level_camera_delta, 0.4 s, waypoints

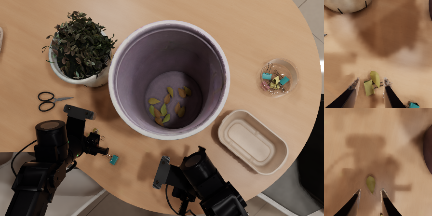R -20 807 -67, -45 88 14, 33 2 94, 31. L -270 805 48, 13 89 44, 96 0 -29, 35. Camera 857, -8 99 14, 100 8 0

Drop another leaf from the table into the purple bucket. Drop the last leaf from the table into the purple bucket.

R488527500500492500499 L503529505498492500499
